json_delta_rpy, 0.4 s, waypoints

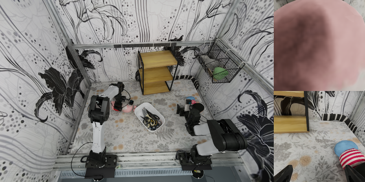R 353 -315 106, 96 -7 -28, -5 -100 8, 89. L 403 199 47, -1 -6 -100, -98 21 0, 78. Camera -128 55 874, 65 0 -76, -2 -100 -3

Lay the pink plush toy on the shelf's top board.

{"right": {"position": {"x": 0.0, "y": 0.0, "z": 0.1}}, "left": {"position": {"x": -0.1, "y": 0.0, "z": -0.6}, "grip": 0.70}}
